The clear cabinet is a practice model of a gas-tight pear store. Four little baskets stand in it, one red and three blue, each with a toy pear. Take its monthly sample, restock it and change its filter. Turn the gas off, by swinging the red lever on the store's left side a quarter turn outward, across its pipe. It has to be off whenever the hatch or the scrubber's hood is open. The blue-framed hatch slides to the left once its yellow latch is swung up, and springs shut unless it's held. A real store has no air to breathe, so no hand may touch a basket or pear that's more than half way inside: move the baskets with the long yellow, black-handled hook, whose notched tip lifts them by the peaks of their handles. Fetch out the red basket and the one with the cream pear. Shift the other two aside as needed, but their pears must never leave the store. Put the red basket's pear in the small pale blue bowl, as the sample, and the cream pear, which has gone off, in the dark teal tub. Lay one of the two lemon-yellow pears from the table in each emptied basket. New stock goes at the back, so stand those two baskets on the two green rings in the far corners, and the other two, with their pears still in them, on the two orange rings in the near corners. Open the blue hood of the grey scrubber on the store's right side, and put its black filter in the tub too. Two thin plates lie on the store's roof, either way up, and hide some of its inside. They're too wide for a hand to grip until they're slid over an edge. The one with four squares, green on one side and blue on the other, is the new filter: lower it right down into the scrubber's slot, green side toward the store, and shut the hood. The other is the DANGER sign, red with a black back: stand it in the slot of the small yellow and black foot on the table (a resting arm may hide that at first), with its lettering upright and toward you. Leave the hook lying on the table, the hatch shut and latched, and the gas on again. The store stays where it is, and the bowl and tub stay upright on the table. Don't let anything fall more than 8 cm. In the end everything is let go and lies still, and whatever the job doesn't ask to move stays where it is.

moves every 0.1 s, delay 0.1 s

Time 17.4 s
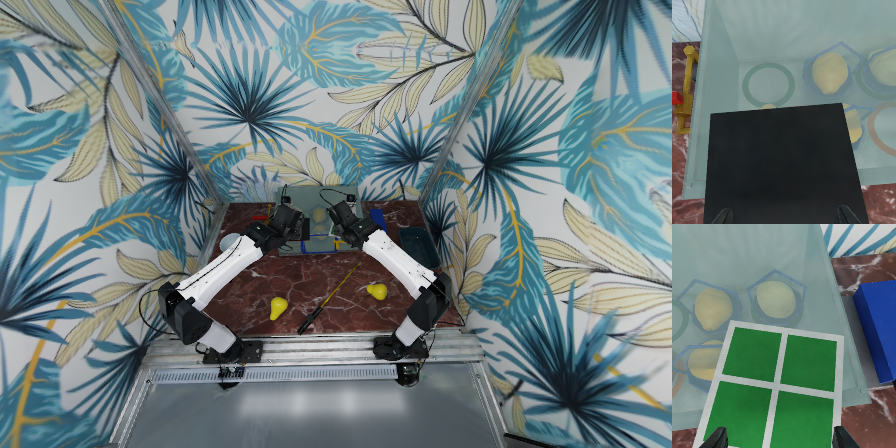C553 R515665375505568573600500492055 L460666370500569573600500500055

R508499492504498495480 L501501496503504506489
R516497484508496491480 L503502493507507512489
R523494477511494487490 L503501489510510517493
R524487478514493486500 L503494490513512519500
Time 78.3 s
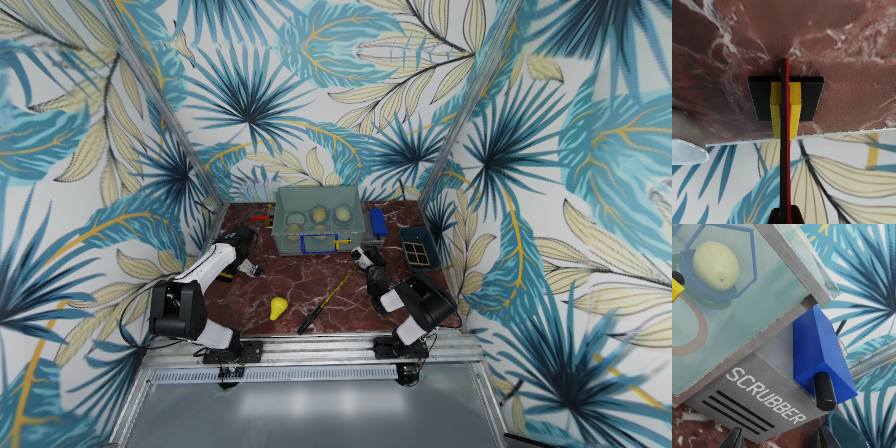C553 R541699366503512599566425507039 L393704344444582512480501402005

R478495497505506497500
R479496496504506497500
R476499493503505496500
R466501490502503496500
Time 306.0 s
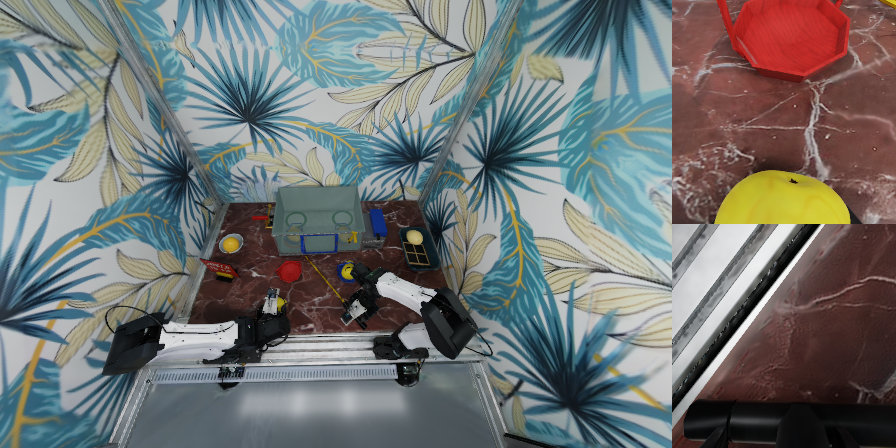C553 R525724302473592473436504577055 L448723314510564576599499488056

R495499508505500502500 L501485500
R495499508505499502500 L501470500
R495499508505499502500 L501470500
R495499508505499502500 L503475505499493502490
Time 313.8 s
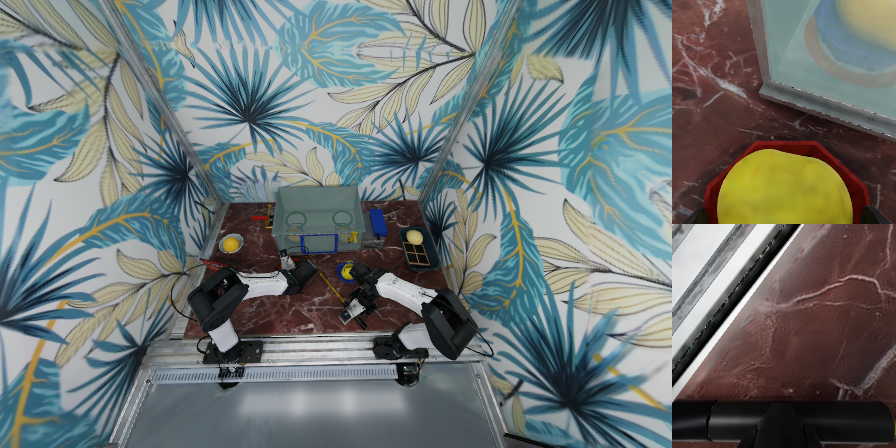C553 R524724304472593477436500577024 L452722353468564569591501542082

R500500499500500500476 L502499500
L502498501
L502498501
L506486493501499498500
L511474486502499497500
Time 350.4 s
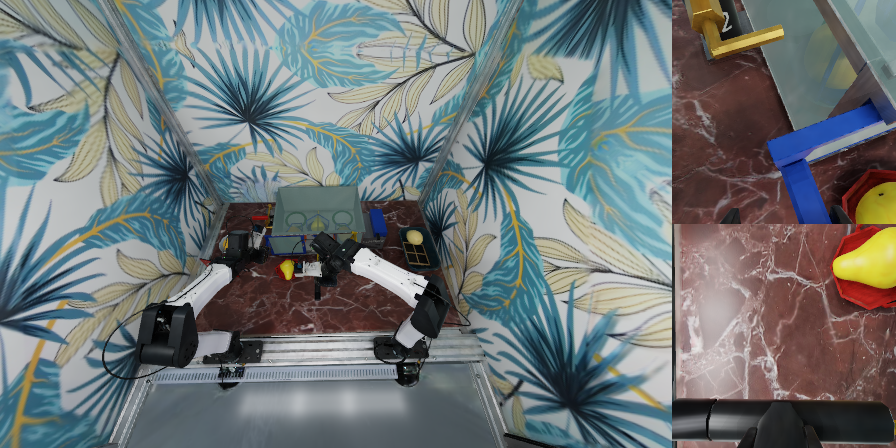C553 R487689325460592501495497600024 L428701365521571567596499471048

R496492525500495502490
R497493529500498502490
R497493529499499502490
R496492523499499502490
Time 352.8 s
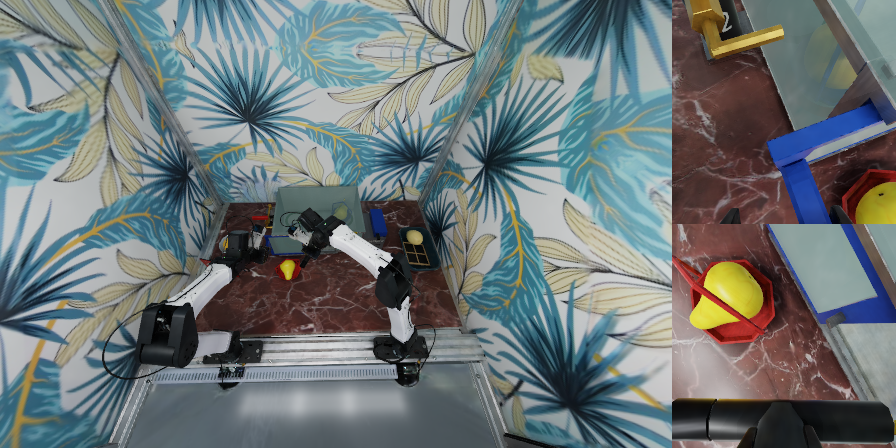C553 R477691356468593519544497590024 L428701365521571567596499471048

R503500503
R503500503
R503500503
R503500503
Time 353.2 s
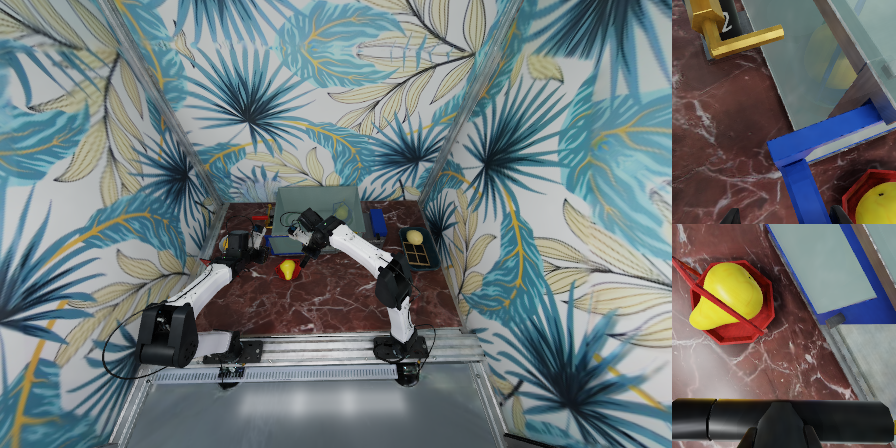C553 R477691356468593519544497590024 L428701365521571567596499471048

R503500503
R503500502
R502500501
hold
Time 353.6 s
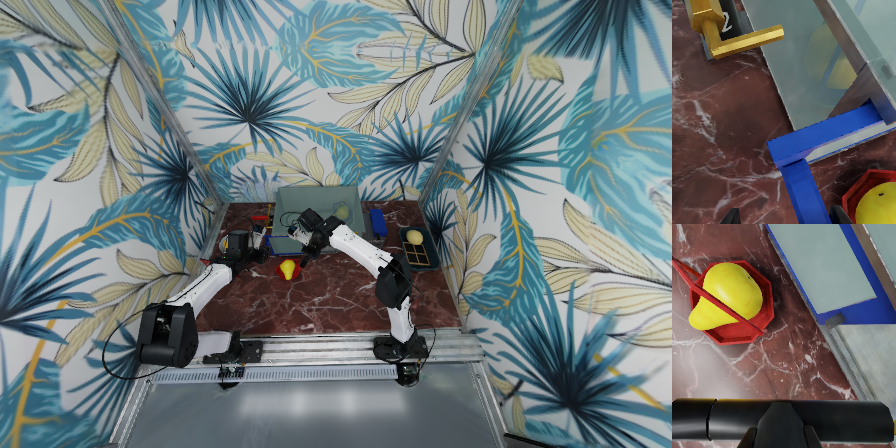C553 R477691356468593519544497590024 L428701365521571567596499471048

hold
hold
hold
hold
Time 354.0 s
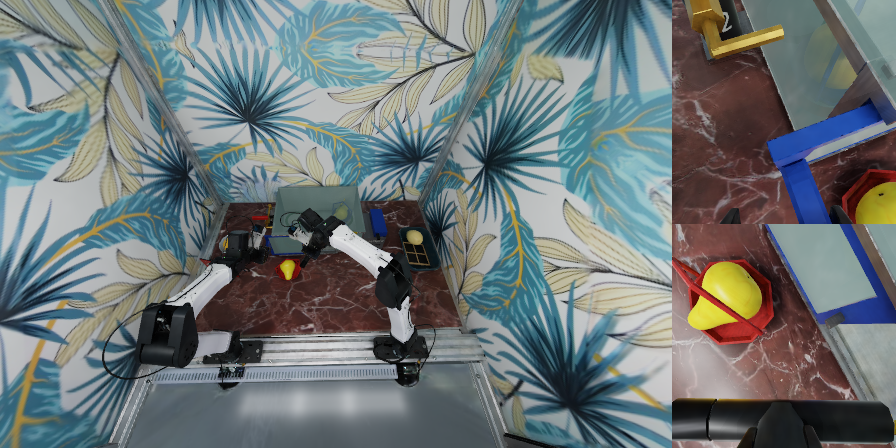C553 R477691356468593519544497590024 L428701365521571567596499471048

hold
hold
hold
hold
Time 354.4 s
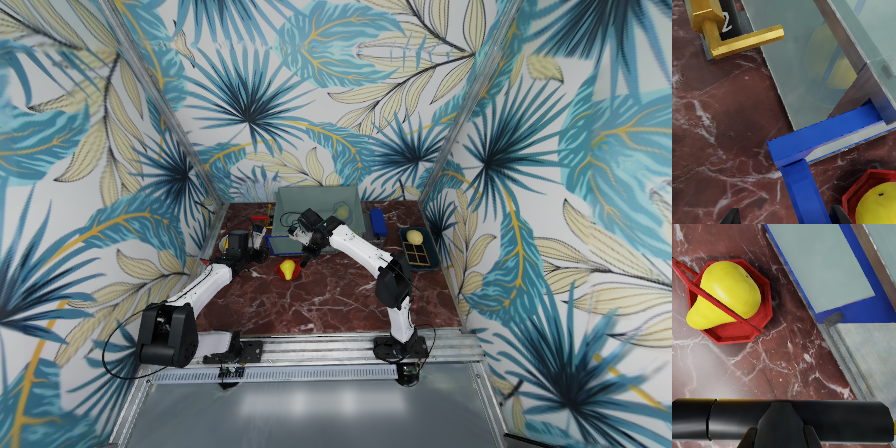C553 R477691356468593519545496589024 L428701365521571567596499471048

hold
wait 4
R499496498497499502490
R498494496493497504490
R498495497492497505490
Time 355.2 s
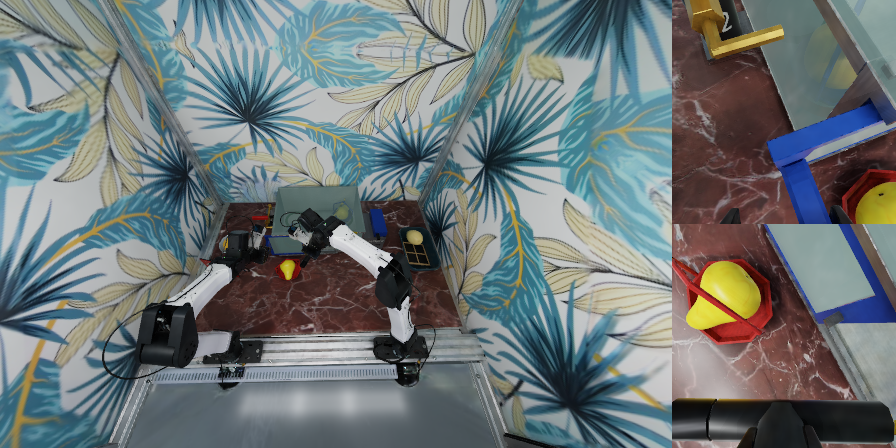C553 R477691356468593519545497589024 L428701365521571567596499471048

R498497498492497505490
R498505499493497503490
R498510498494497501490
R498512499495498500490
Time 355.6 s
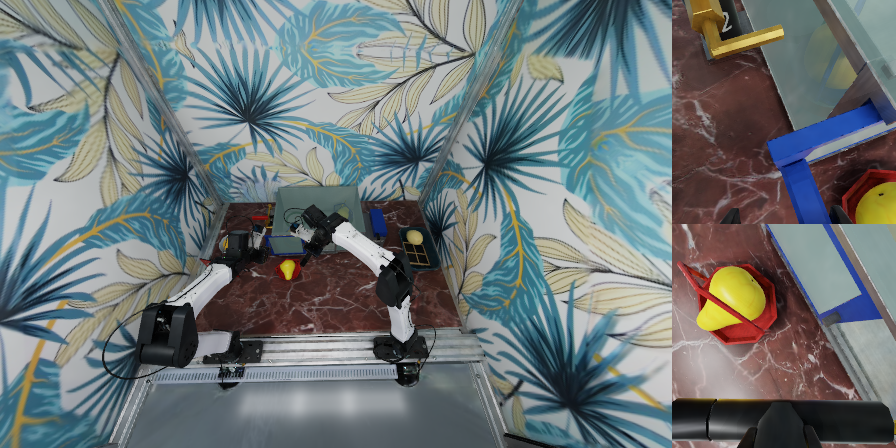C553 R478690357464592515545503589024 L428701365521571567596499471048

R498512499496498500490
R498514500496499500490
R499516500496499500490
R499516499496499500490
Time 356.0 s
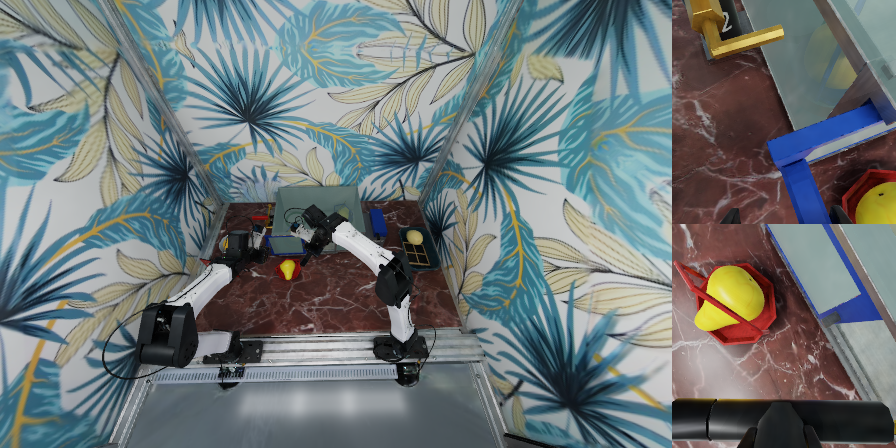C553 R478691358464592515545503589024 L428701365521571567596499471048

R499515498496499500490
R499512497495499500490
R498510497496499500490
R498509496495499500490
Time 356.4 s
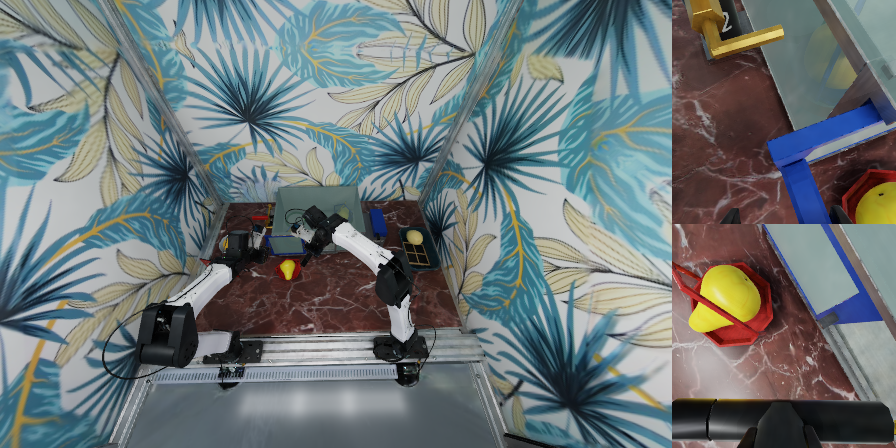C553 R478692358464592515545503589024 L428701365521571567596499471048

R498509496495498500490
R499509496495498499490
R499509496495498499490
R499509496495499499490
R499509496495499500490
R499508496495499500490
R499508496495499500490
R499508495495499500490
R498508495495498500490
R498508495495498500490
R498508495495498500490
R498508495495499500490
R498508495495498500490
R499507495496499500490
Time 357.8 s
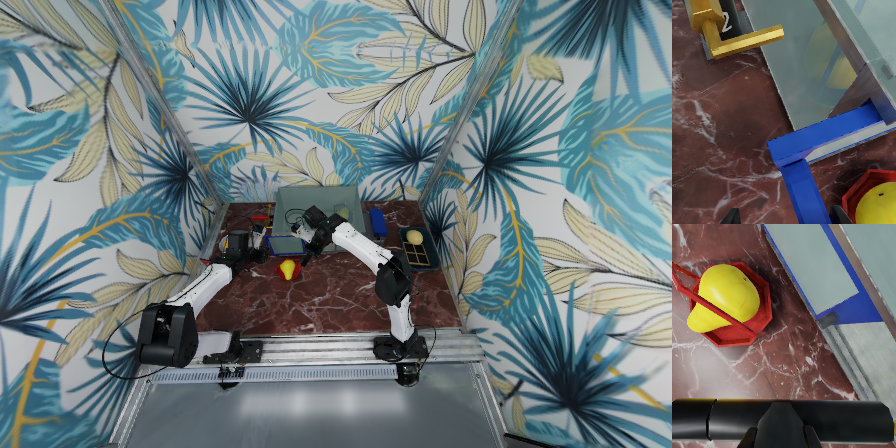C553 R478693358464592515545503589024 L428701365521571567596499471048

R498506495496499500490
R499506495496499500490
R499506495496499500490
R499505495496499500490
R499506495496499500490
R499506495496499500490
R499506495496499500490
R499506495496499500490
R499506495496499500490
R499506496496499500490
R499505496497499500490
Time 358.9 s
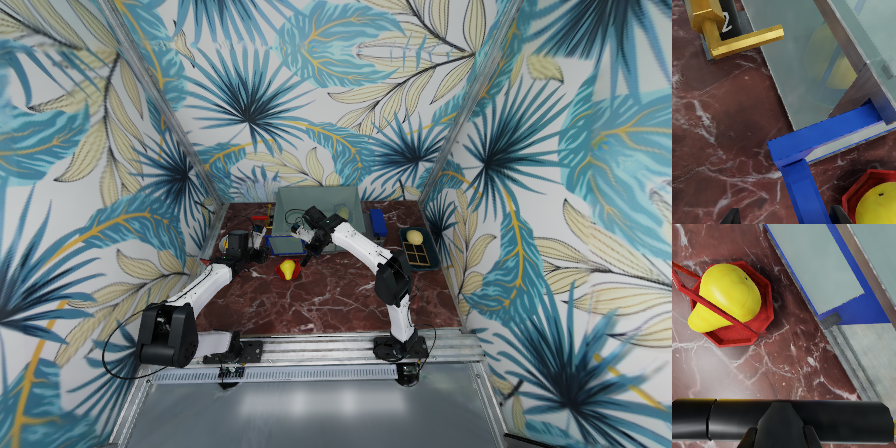C553 R478694358464592513545505589024 L428701365521571567596499471048

R500503497
R501500498
R501500498
R494492487502501501490
R488484476504502501490
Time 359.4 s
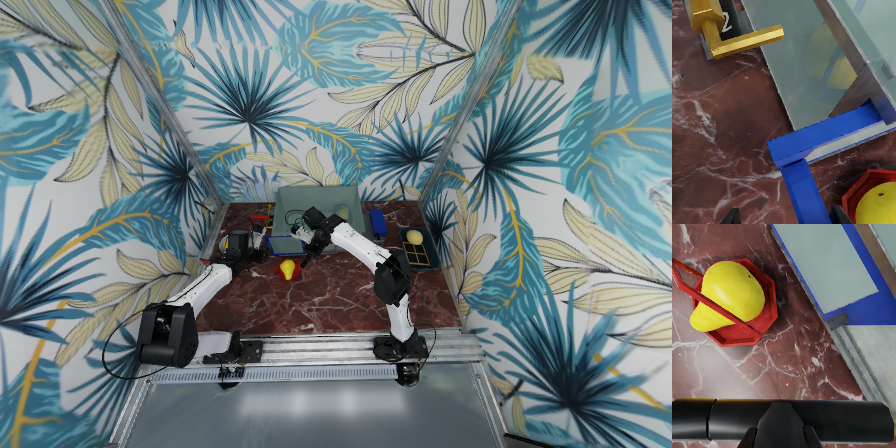C553 R477695358464593512545506589024 L428701365521571567596499471047

R488485464505500502490
R487480456507497503490
R492478467507497505490
R499481472507494505490
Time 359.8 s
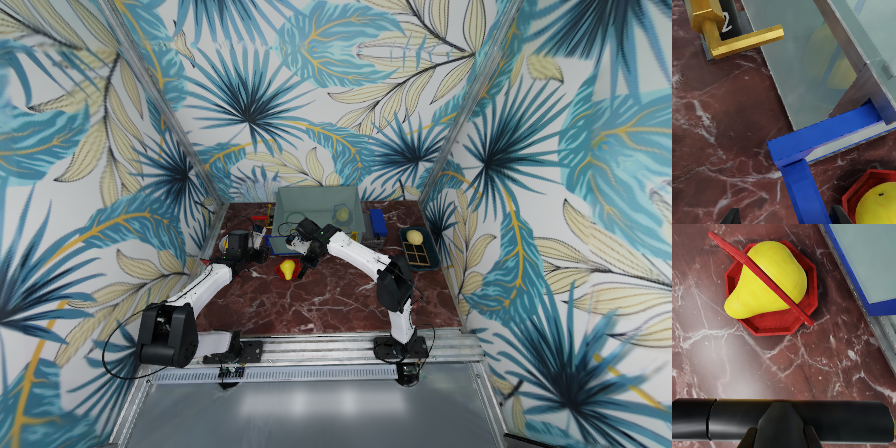C553 R475696345466593510541505591024 L428701365521571567596499471047

R504486471506490506490
R507491467505487504490
R508490462505484504490
R506489460505481506490
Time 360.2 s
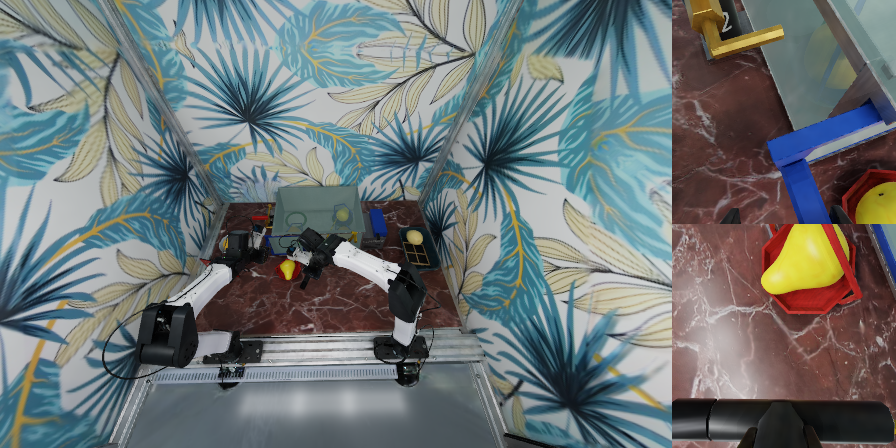C553 R478697335465593509533504594024 L428701365521571567596499471047

R509491458505480506490
R506489472505486505490
R506490472505486505490
R507493469505485504490
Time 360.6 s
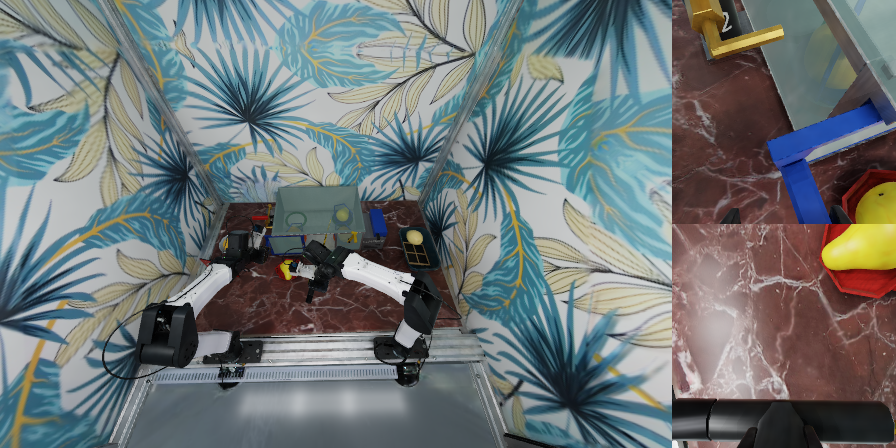C553 R482697324462592504517502598024 L428701365521571567596499471047

R514497460505483503490
R509494469504487503490
R508493470504490504490
R508494468505493503490
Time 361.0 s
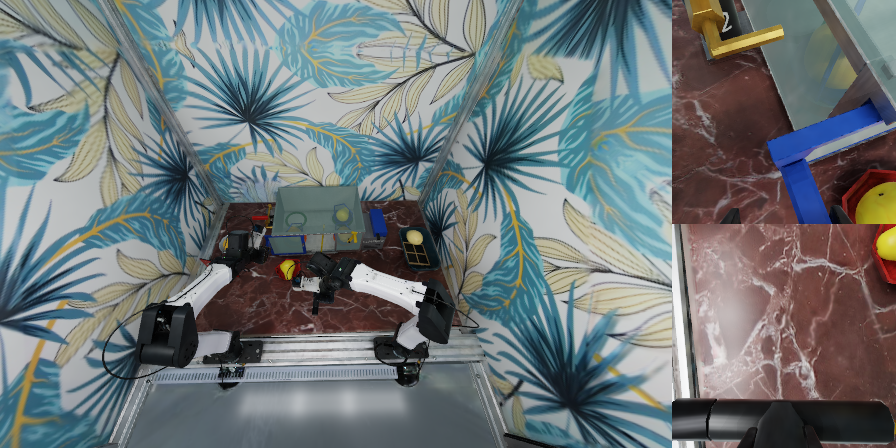C553 R486698314462592501504500600024 L428701365521571567596499471047

R513498462504494502490
R511496459504496502490
R507495462504500502490
R504495462503503502490
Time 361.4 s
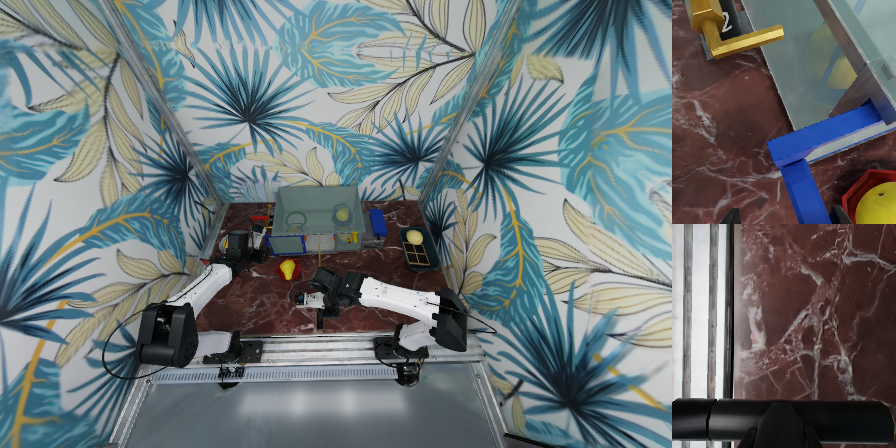C553 R490699300461592499494498600024 L428701365521571567596499471047

R502496462502502503490
R502497462502502503490
R501497464501501504490
R499499463501498503490
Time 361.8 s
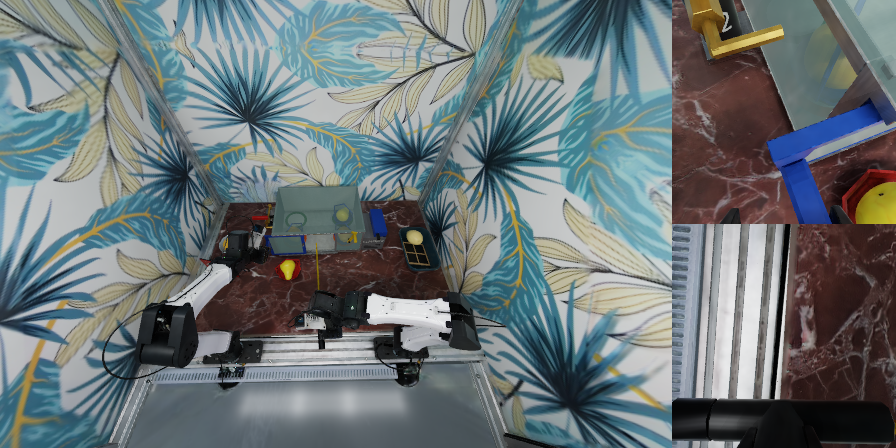C553 R491699285462592498489497599024 L428701365521571567596499471047

R498503464501494502490
R498503472501495502490
R497506472500491501490
R497507472499488501490
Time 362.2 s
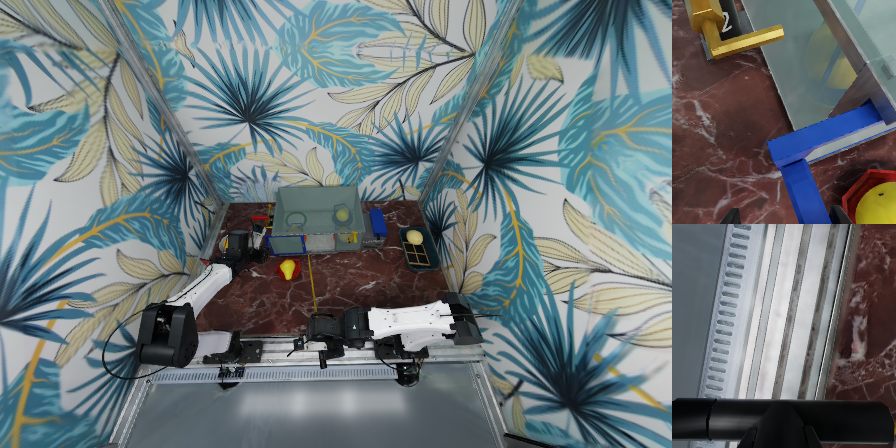C553 R492701273462592494479498598024 L428701365521571567596499471047

R496507475500488501490
R492503478499486502490
R488498482499486503490
R488496487500488504490
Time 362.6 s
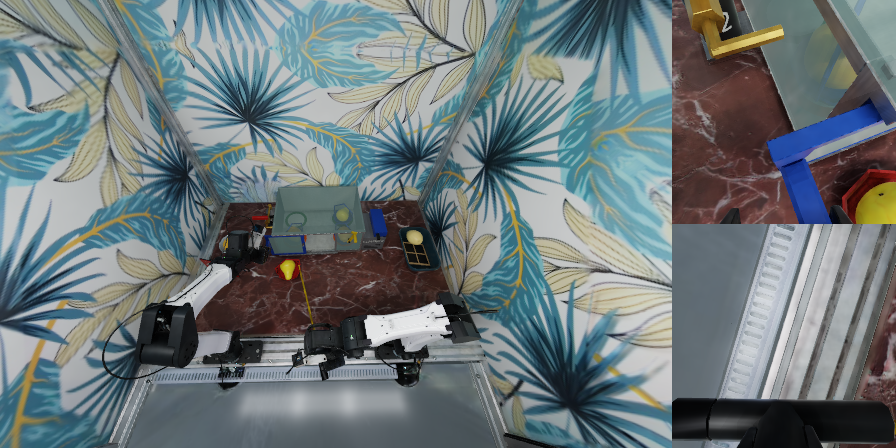C553 R491703266465593489468499595024 L428701365521571567596499471047

R489493495500492504490
R489491502500495504490
R489491506500497503490
R491493508500498503490
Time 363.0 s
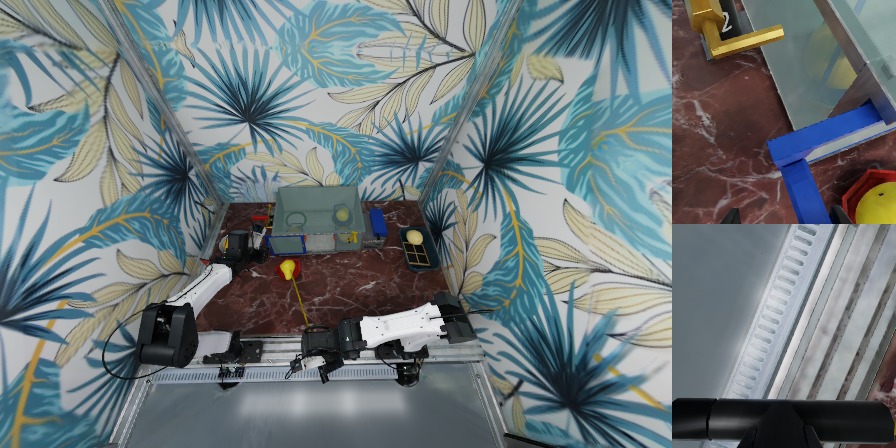C553 R490704264466593486461500592024 L428701365521571567596499471047

R493494508
R495495507500498502490
R496496507500499501490
R496496506
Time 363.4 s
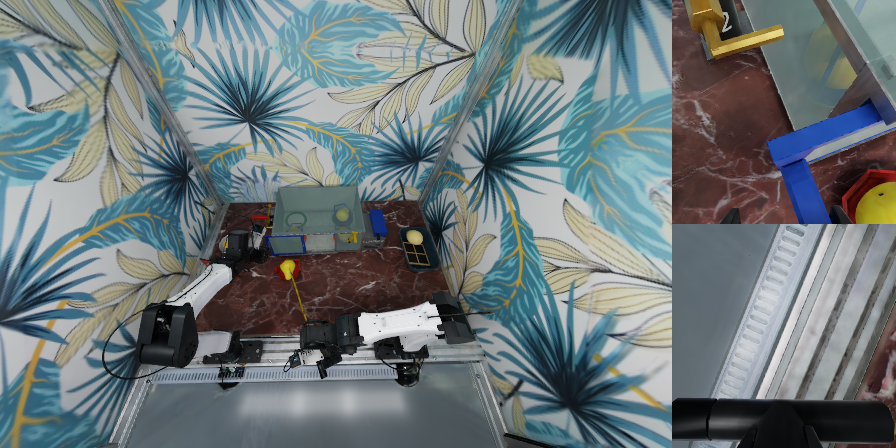C553 R489704267466593486460500592024 L428701365521571567596499471047

R496495503
R496493501
R496493499
R496493500
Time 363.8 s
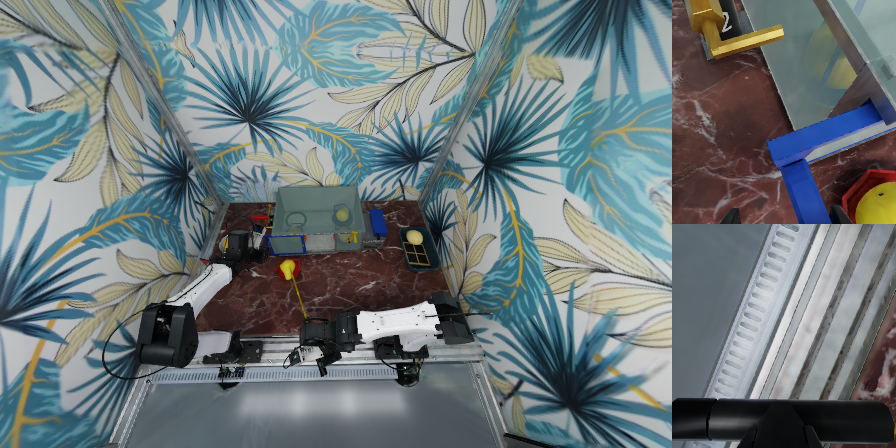C553 R489705268467593486460500592024 L428701365521571567596499471047

R497493500
R497493500
R497493500
R497493500
R497493500
R497494500
R499497500
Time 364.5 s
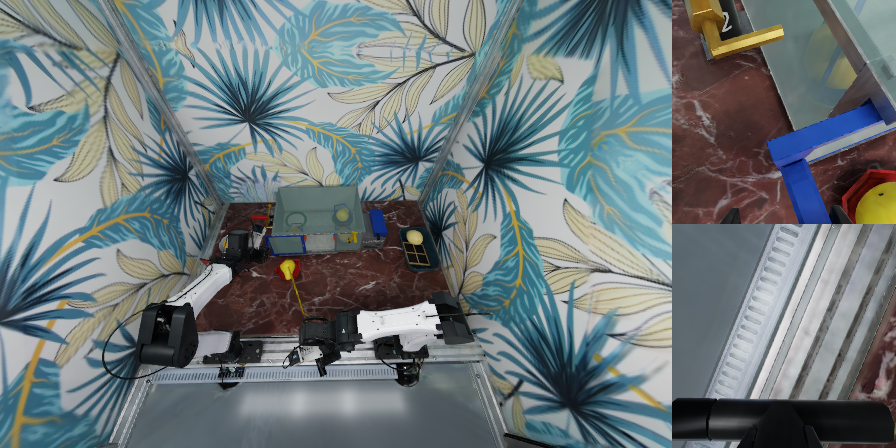C553 R488704268466593485460500592024 L428701365521571567596499471047

hold
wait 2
R502499506500498499490
R503498511500497499490
R501498515500497499490
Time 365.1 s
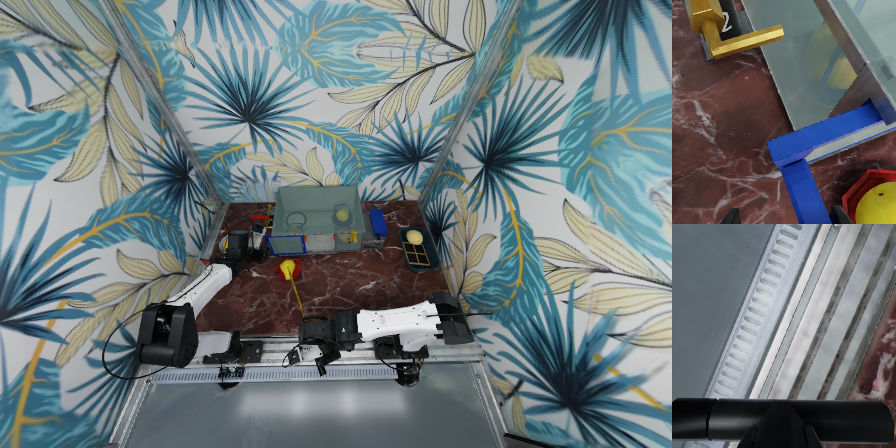C553 R488703269466593485459500591024 L428701365521571567596499471047

R499498515500497500490
R497499513500497500490
R496500512
R495500510
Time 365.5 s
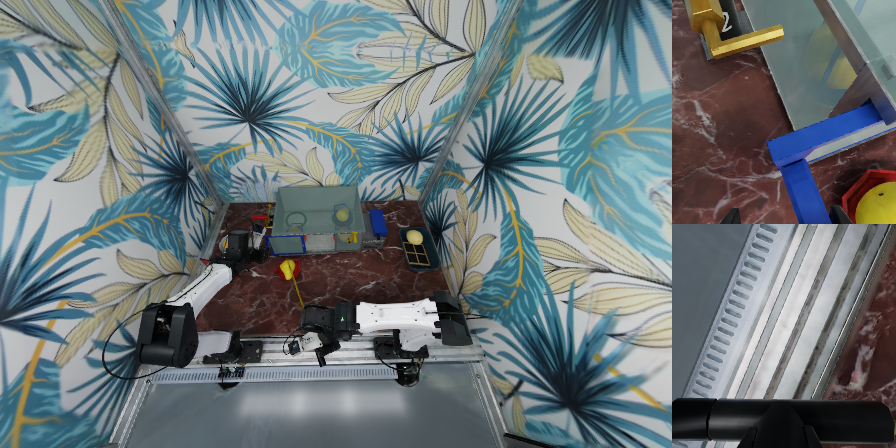C553 R488702275466593485459500591024 L428701365521571567596499471047

R495500509
R497496506
R499492504500499499490
R501485504503500501490
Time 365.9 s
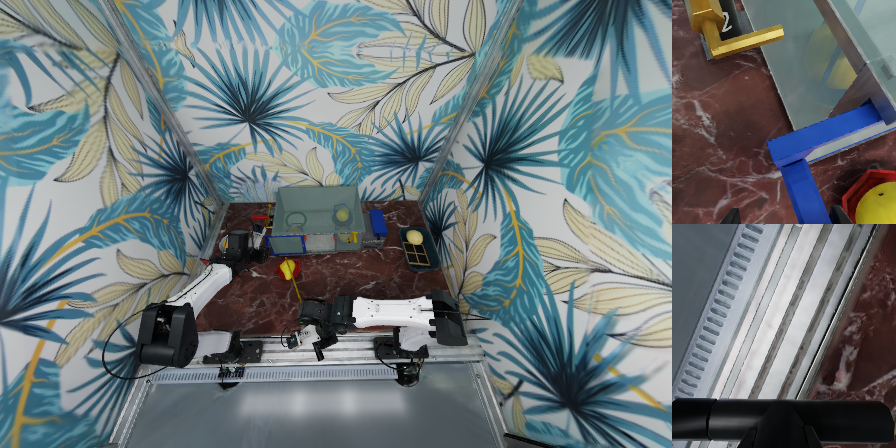C553 R486702279466593485458499591024 L428701365521571567596499471047

R502479506506501502490
R504476503507501503490
R504471501507502504490
R503470500506502504490
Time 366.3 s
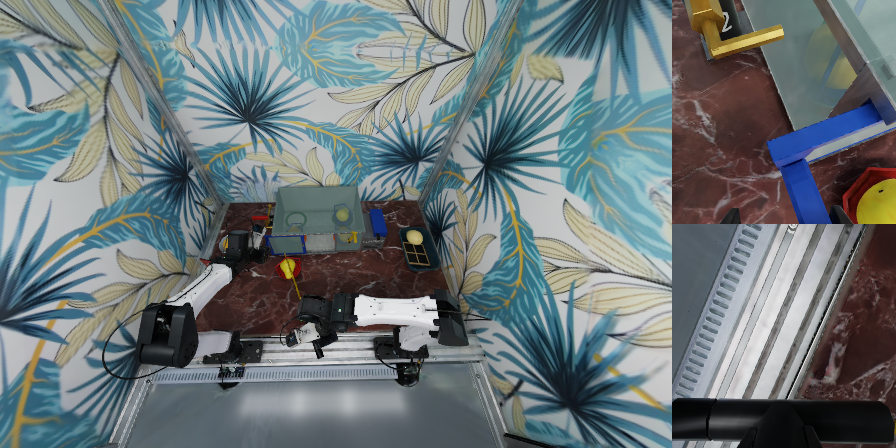C553 R486697279465593487458497591024 L428701365521571567596499471047

R501470500505502503490
R500478502504502503490
R501486503504502502490
R501496502503501501490
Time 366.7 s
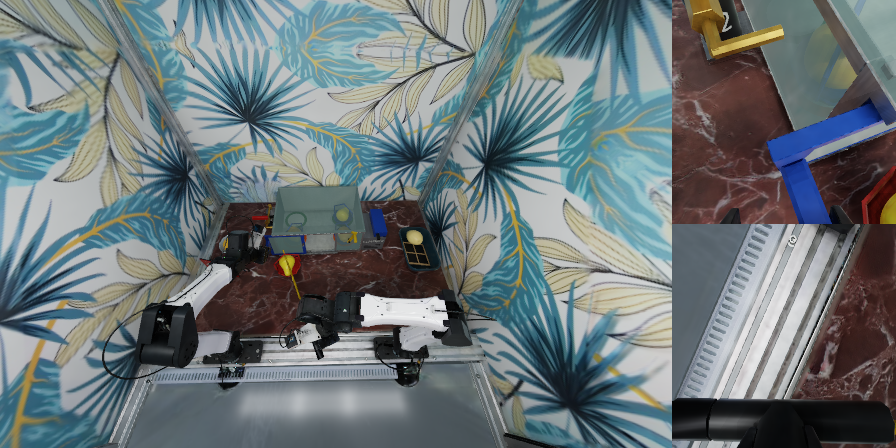C553 R486690278464593489458495591024 L428701365521571567596499471047

R499499500502501500490
R497501499500500501490
R496502499
R496502500
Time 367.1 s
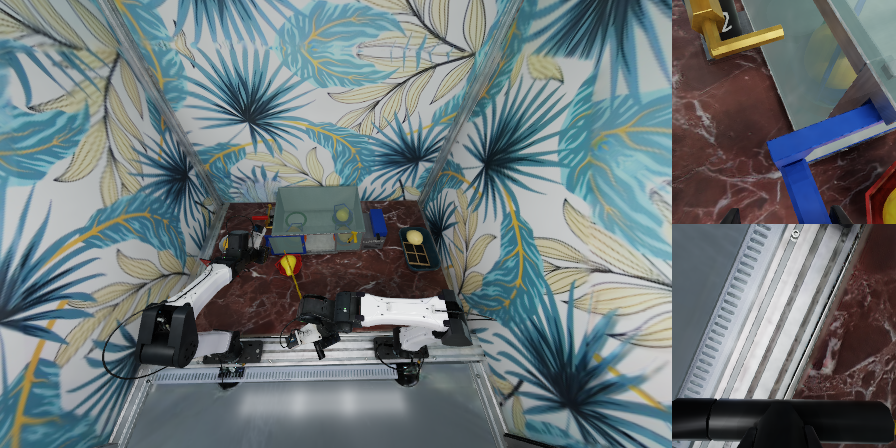C553 R487690278465593488458496591024 L428701365521571567596499471047

R496502500
R496502501
R496502501
R496502501
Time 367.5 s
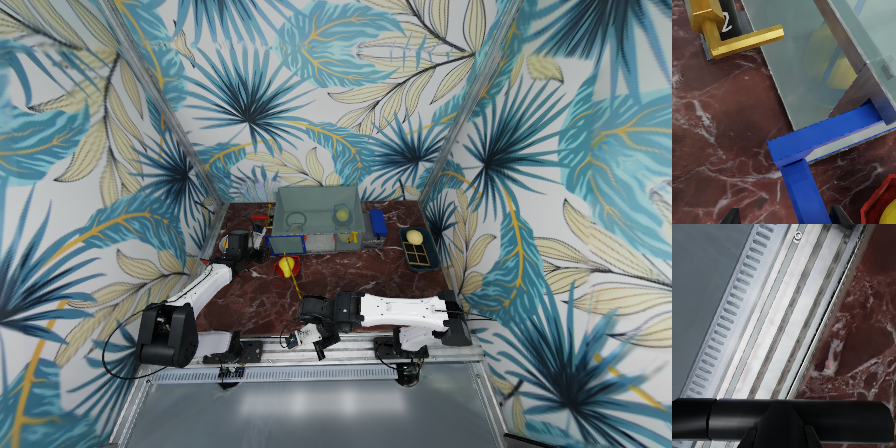C553 R487690278465593487458496591024 L428701365521571567596499471047

R496502501
R496502501
R496502501
R496502501
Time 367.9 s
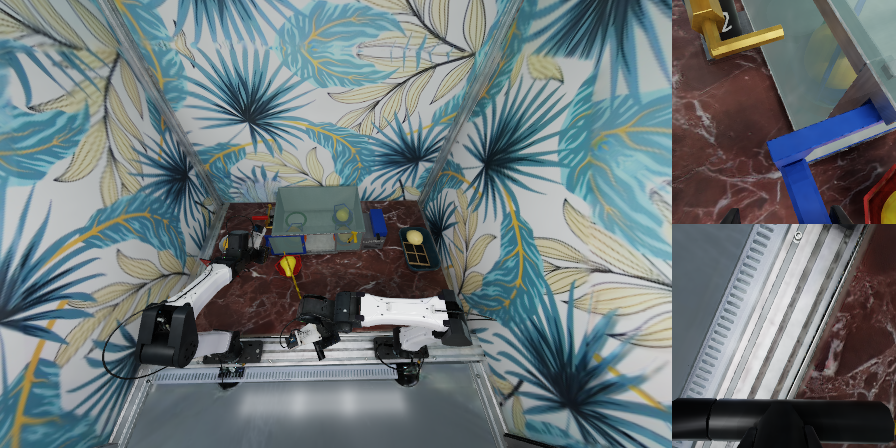C553 R487690278465593487458496591024 L428701365521571567596499471047

R497502501
R498503502
R500502502
R500502502
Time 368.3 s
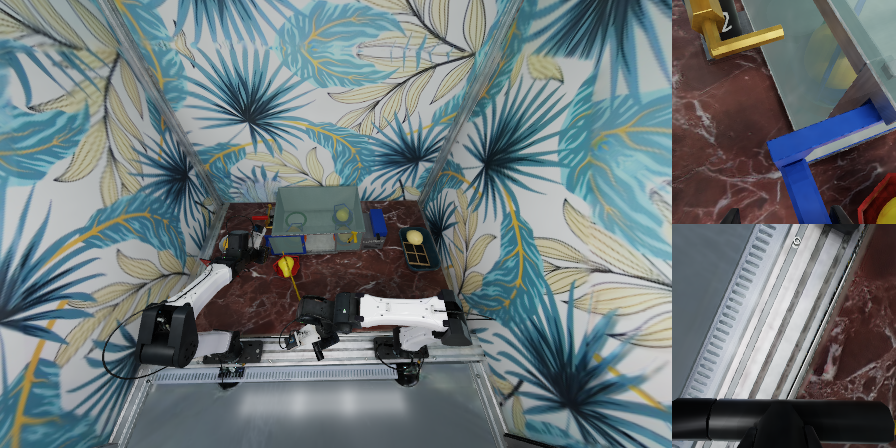C553 R486690278464592487458496591024 L428701365521571567596499471047

R500501502
R501501502
R501501502
R501501502
R501501502
R501501502
R501501501
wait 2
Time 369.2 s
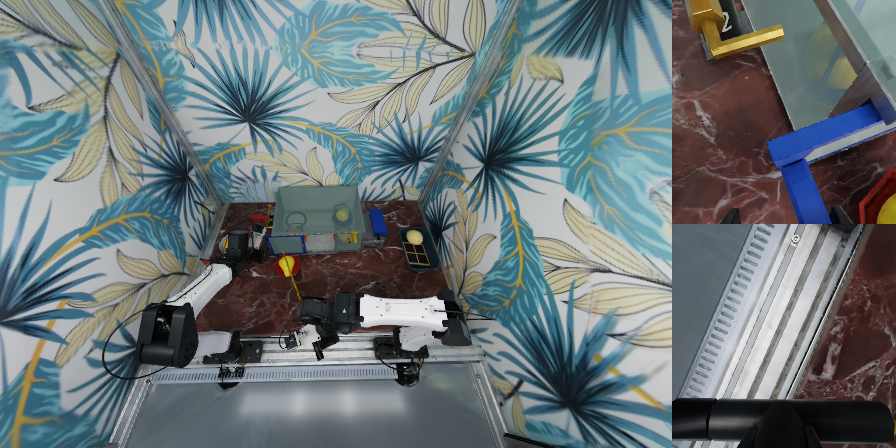C553 R486691278464593488458495591024 L428701365521571567596499471047

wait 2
R506500499501504499490
R512500498503507498490
R515498492503512499490
R517493489502517500490
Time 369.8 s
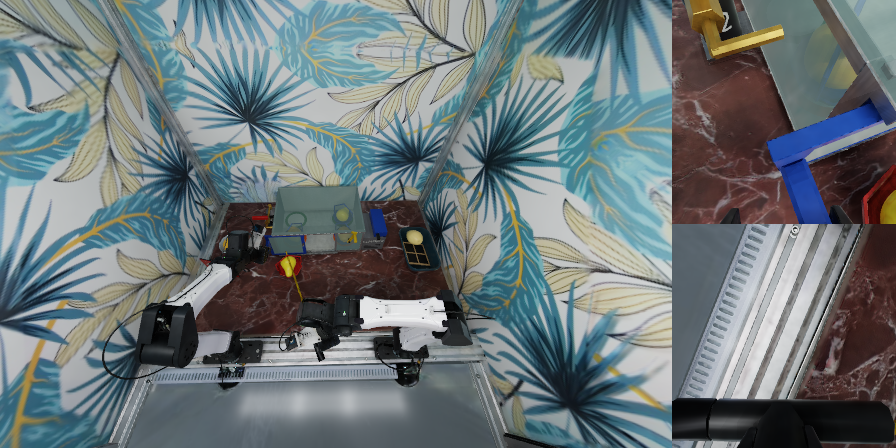C553 R488692277466594491461495592024 L428701365521571567596499471047

R516490488501520501490
R515490490500522501490
R516492493500522500490
R517494496500522499490
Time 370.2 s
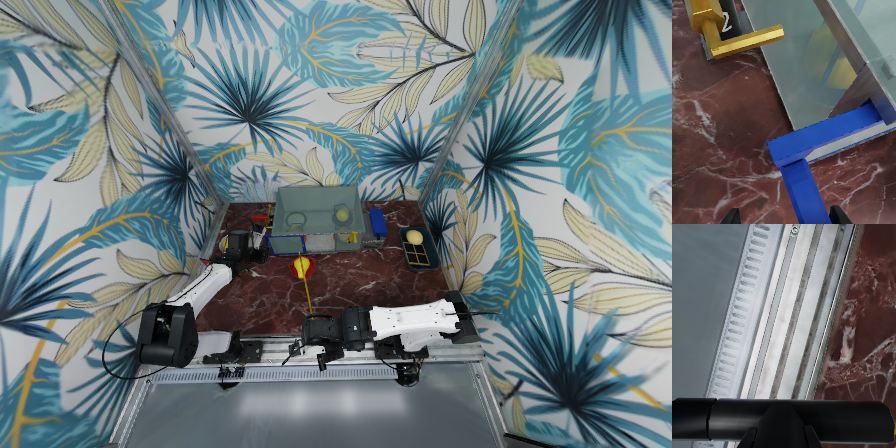C553 R491690271463593496475494597024 L428701365521571567596499471047

R516494508501520499490
R514494520501519498490
R510495528500510498490
R506495530499502499490
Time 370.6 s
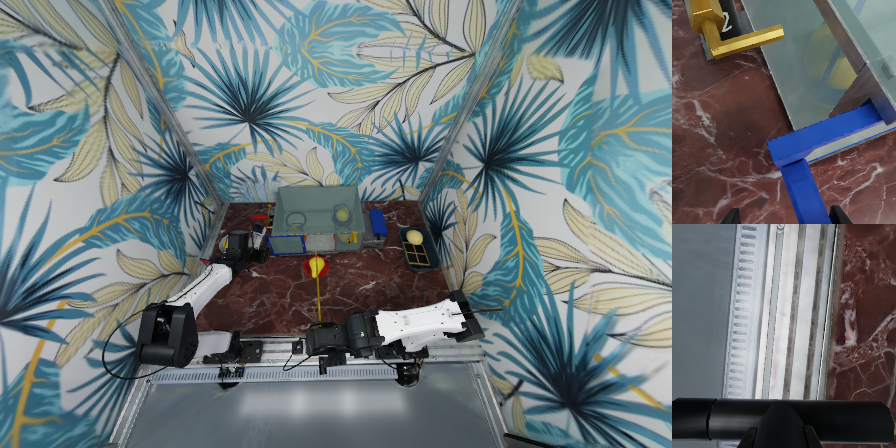C553 R493689271463593501491496599024 L428701365521571567596499471047

R503498527
R501501518499495499490
R500503511500495499490
R499504509500495499490
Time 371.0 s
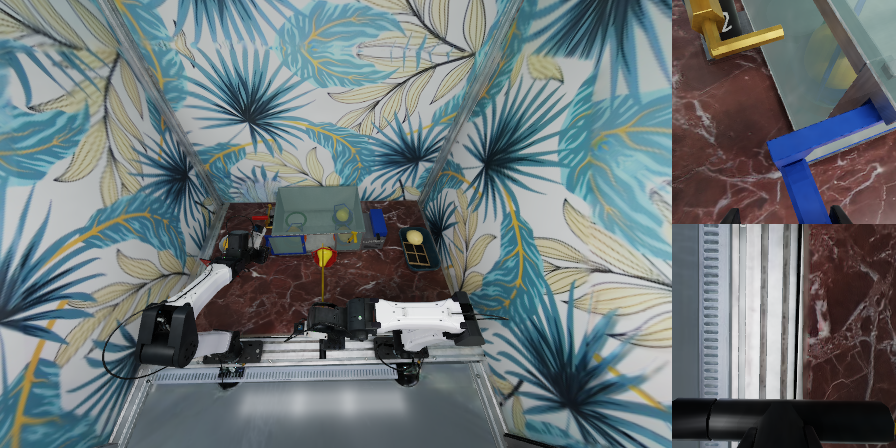C553 R493689280463593501496497600024 L428701365521571567596499471047

R498505507500496499490
R498503507
R498500507499498500490
R498498508
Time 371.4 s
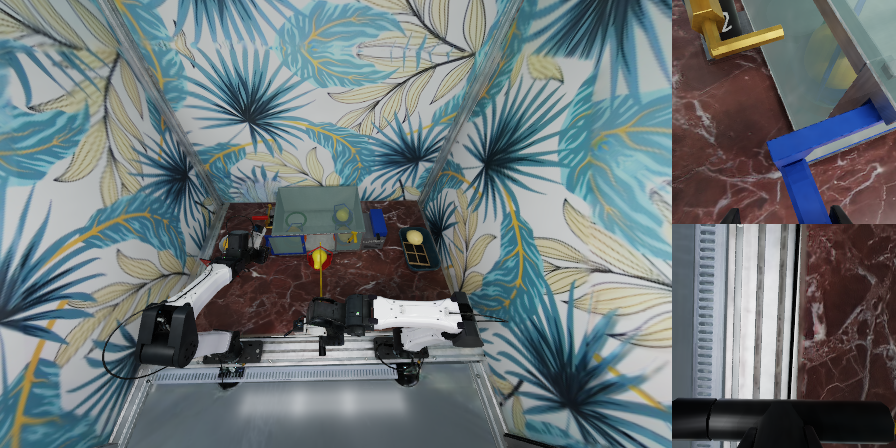C553 R493690282464593500494498600024 L428701365521571567596499471047

R497496509500500501490
R497495506
R496495504
R496494503
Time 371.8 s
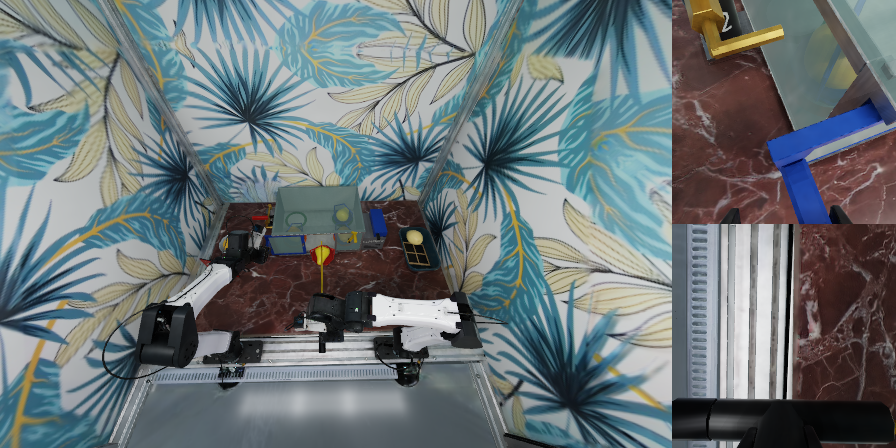C553 R493690284464593500495498600024 L428701365521571567596499471047

R496494503
R497494503
R497493503
R497493503
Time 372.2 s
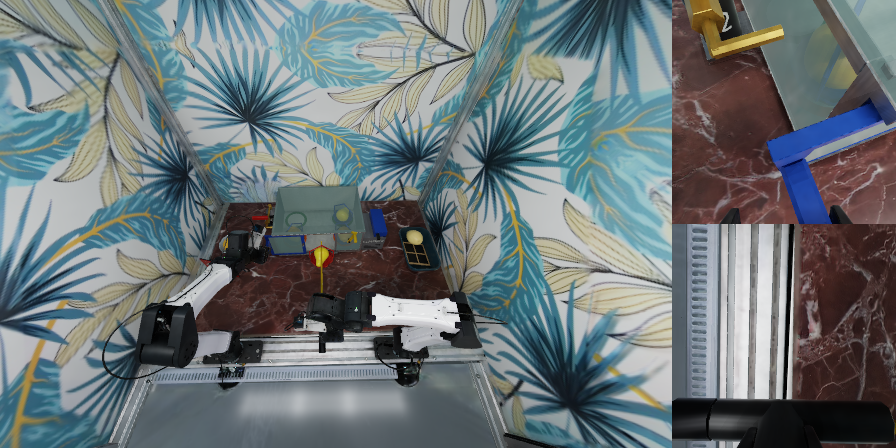C553 R493691284464593500495498600024 L428701365521571567596499471047

R497493502
R497493502
R497493502
R497493502
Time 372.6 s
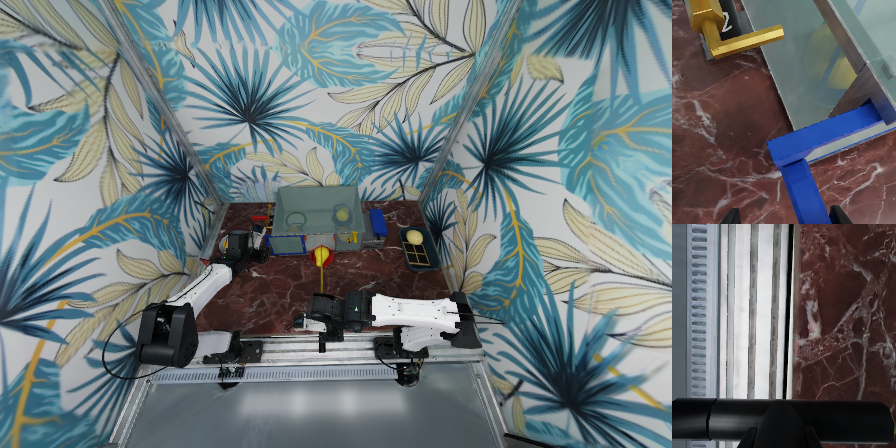C553 R493691284464593500495498600024 L428701365521571567596499471047

R497493502
R497494502
R498496502
hold
